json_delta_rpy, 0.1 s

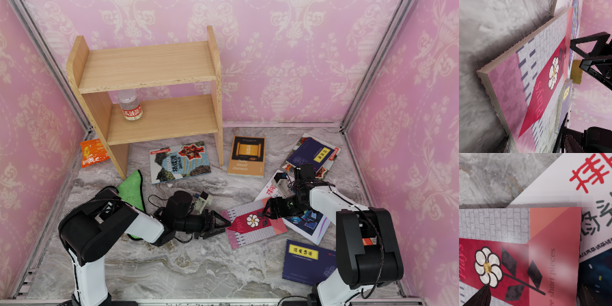R 300 -208 38, 20 47 -86, 29 -87 -41, 69. L 252 -40 29, 8 -91 -41, 2 -42 91, 45. Camera -121 -53 877, 63 0 -78, 0 -100 0

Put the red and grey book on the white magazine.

{"right": {"position": {"x": 1.5, "y": -1.7, "z": 0.1}, "rotation": {"roll": -0.4, "pitch": -0.3, "yaw": -0.4}}, "left": {"position": {"x": 0.8, "y": -0.2, "z": 2.7}, "rotation": {"roll": -0.3, "pitch": -0.3, "yaw": 0.1}}}
